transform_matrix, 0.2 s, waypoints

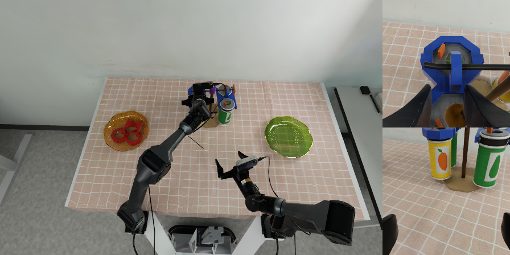R 243 -99 167, 87 36 -34, 38 -92 0, 101. L 526 47 223, 77 8 -64, 11 -99 0, 29. Camera -91 41 1034, 49 3 -87, 3 -100 -1
right matrix: 0.318 0.382 0.868 0.243 0.131 -0.924 0.359 -0.099 0.939 0.000 -0.344 0.167; gripper: 0.101
left matrix: 0.635 0.107 0.765 0.526 0.072 -0.994 0.080 0.047 0.769 0.004 -0.639 0.223; gripper: 0.029

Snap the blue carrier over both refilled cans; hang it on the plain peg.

right gripper: 0.102
left matrix: 0.682 0.019 0.731 0.488 0.009 -1.000 0.018 0.054 0.732 -0.006 -0.682 0.238; gripper: 0.030
